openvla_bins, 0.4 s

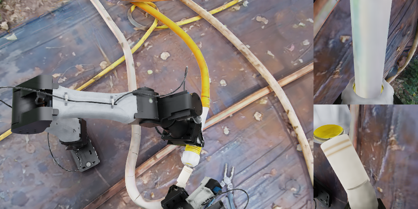R 52 241 838, -14 -28 95, 56 77 31, 25. L 108 111 876, 56 53 64, 77 -5 -63, 46. Camera 1003, 0 -29 -96

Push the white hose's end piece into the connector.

128 128 128 128 128 128 0 128 128 128 128 128 128 1
